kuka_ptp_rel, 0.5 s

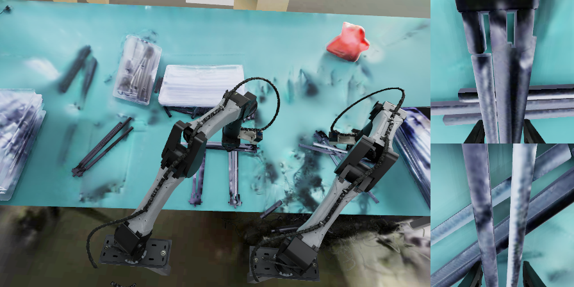R joints -35 149 137 -79 -2 -114, 408 -507 23, 0 5 -100, 98 -19 -1, 42. L joints -34 148 134 -78 0 55, 403 -42 23, -3 3 -100, -100 -1 3, 39. Camera -111 -3 869, 52 2 -85, 7 -100 3

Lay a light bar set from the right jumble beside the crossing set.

R: PTP_REL {A1 -0.02, A2 -0.41, A3 -0.77, A4 0.59, A5 0.06, A6 -0.01}
R: GRIP(0.0)
L: PTP_REL {A1 0.03, A2 0.42, A3 1.05, A4 -0.72, A5 -0.01, A6 0.02}
L: GRIP(80.4)
